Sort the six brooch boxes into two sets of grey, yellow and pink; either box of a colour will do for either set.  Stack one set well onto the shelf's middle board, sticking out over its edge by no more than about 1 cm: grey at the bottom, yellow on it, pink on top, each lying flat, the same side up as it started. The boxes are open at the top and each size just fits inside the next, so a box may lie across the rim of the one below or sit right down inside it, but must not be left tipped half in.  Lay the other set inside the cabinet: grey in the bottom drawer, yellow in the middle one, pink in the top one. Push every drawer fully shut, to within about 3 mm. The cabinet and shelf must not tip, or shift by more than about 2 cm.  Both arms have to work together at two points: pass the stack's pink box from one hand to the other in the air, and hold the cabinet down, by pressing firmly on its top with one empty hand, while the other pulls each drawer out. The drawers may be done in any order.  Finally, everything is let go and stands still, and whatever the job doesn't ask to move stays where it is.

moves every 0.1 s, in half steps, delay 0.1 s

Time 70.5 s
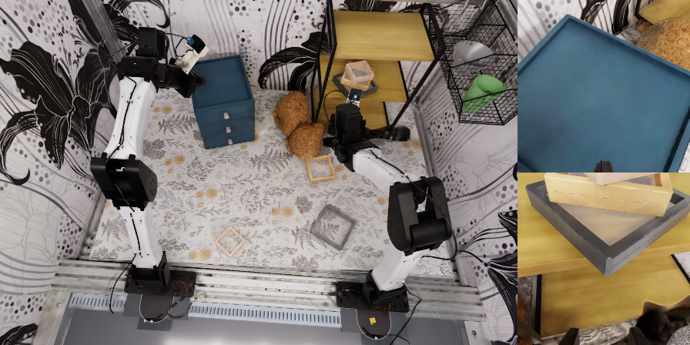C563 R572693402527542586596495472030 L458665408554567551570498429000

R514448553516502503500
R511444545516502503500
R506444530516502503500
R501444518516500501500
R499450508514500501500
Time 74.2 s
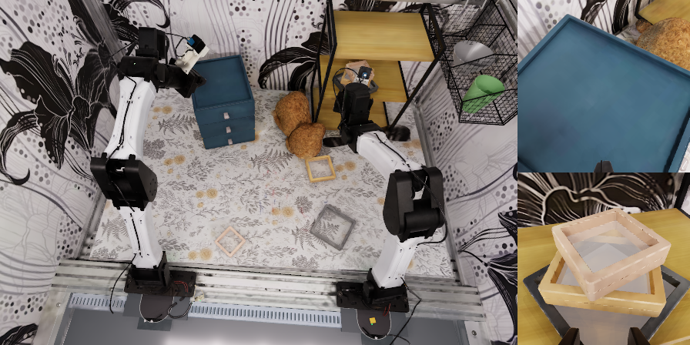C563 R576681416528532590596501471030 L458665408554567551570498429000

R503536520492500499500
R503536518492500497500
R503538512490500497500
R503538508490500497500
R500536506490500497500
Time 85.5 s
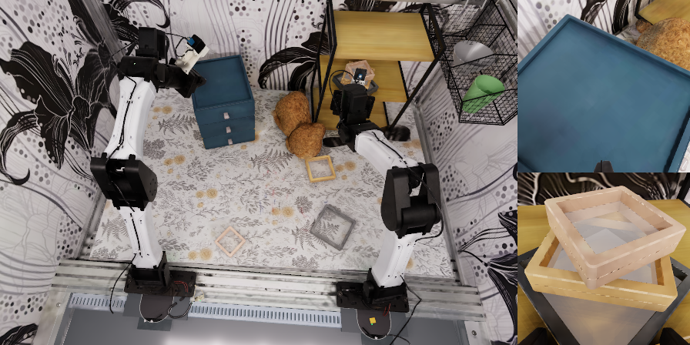C563 R577686416529536588596492471071 L458665408554567551570498429000

R511504537
R511504537504502504500
R510504531504502504500
R510504525504502504500
R512504521506502504500
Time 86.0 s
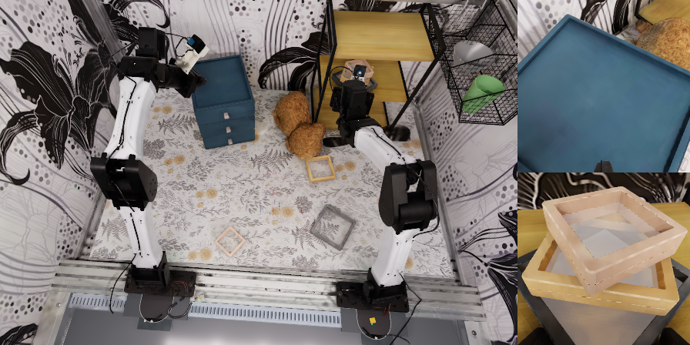C563 R577686419529537588596493472071 L458665408554567551570498429000

R512504521506502504500
R510504521506502504500
R510504521506502504500
R509504519
R507504512
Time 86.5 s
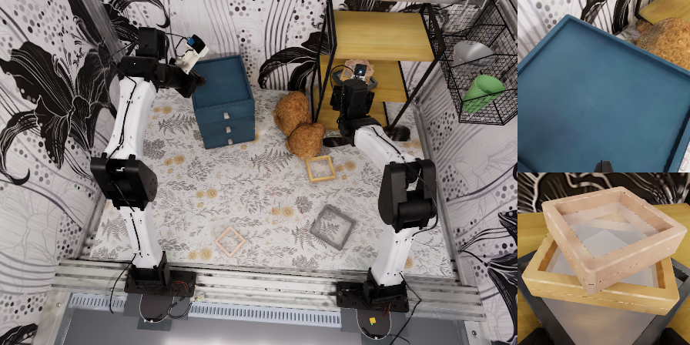C563 R577686421528536589596495472071 L458665408554567551570498429000

R507504508
R507504508
R507504508
R504504506
R504504504
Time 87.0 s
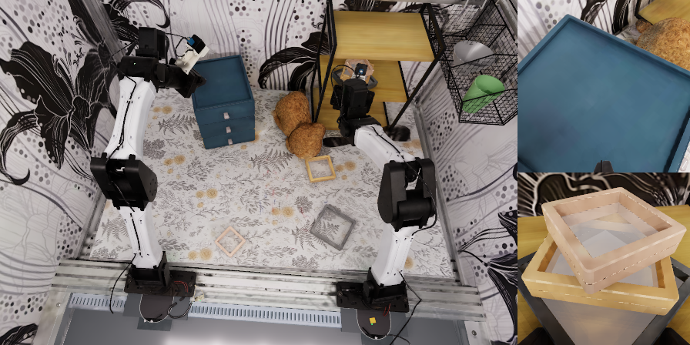C563 R577686421528535589596495472071 L458665408554567551570498429000

R504504502
R504504502
R504504500
R504504500
R500490472500504500500 L493534492487498515500
R496478446504508500500 L487566485472498528500
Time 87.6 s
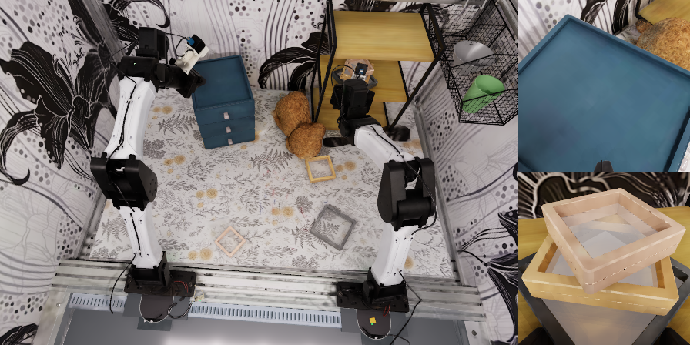C563 R577686422528535589596496471071 L458665408554567551570498429000

R472474396502508500500 L490570497478498528500
R453468357500506500500 L497574510483500519500
R398472363498494500496 L492582495479498514500
R358478390500484500500 L487582483475496510500
R334450430512480505492 L484594467465496511500
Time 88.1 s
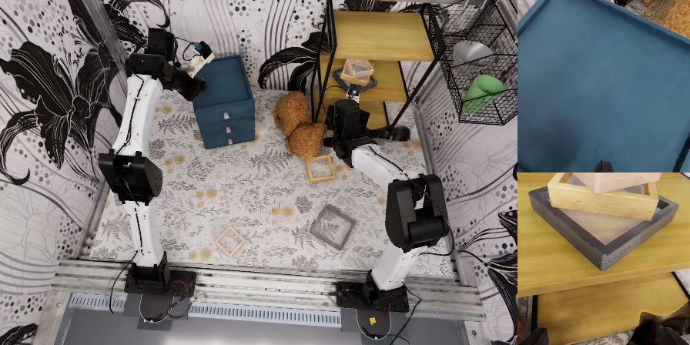C563 R565694400527544586596489475068 L458674407546577544571499429000

R330426450523478512494 L479594459461494513500
R335410460527480516492 L476602452455494515500
R337408464527482518495 L474622444447494518500
R331412468526482520492 L469640428435492521500
R326418475526480522494 L463660412426492524500
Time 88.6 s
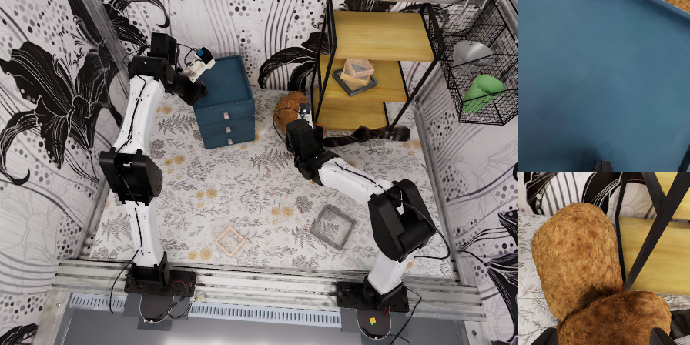C563 R533695390511545588599487494057 L458676406545578543571497429000

R324432473522478520492 L456678397414490526500
R325438469518478521495 L451696383404490531500
R323432469518478521492 L451706377400490531500
R323426469518478523495 L450720371394490532500
R348420475520482525495 L450720371394490532500
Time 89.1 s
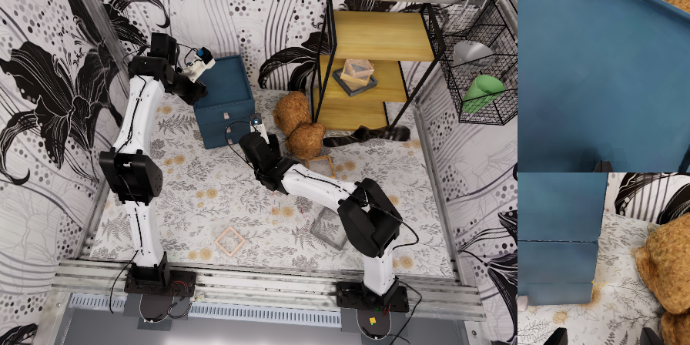C563 R497697383492545589598488515044 L458676406545578543571497429000

R374418481520486527500 L450718371394490532500
R427418493518494525500 L450718371394490532500
R462416501516500525500 L448718371394490532500
R482416503516504523500 L448718371394490532500
R484416505516504523500 L448718371394490532500
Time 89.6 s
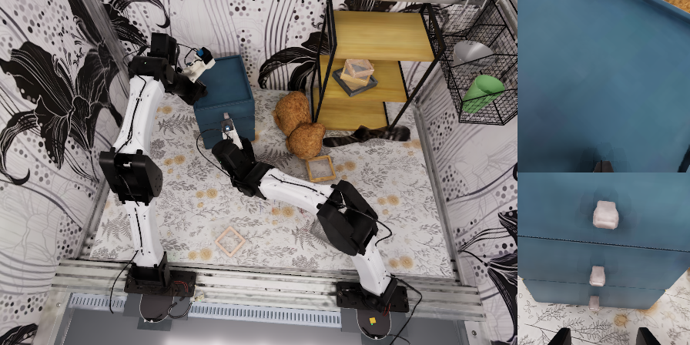C563 R479697379483544588596490524041 L458676406545578543571497429000

R484416505516504525500 L450718371394490532500
R484416505516504525500 L450718371394490532500
R486422503516504523500 L450718371394490532500
R488432501513502519500 L450718371394490532500
R492444499511500515500 L450718371394490532500
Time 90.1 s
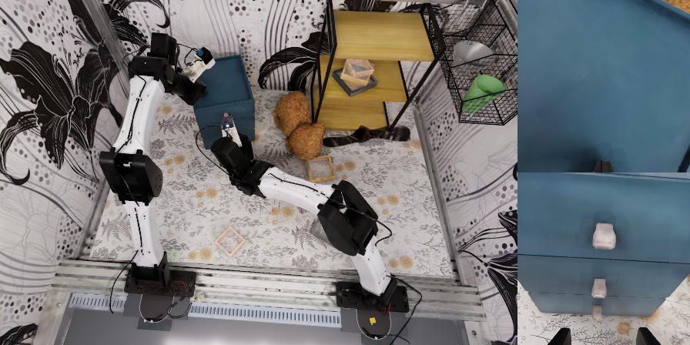C563 R478693380482540590597494522041 L458676406545578543571497429000

R496454496507500510500 L450718371394490532500
R502464498505500508500 L448718371394490532500
R502480500 L448718371394490532500
L450718371394490532500
R500510500 L450718371394490532500
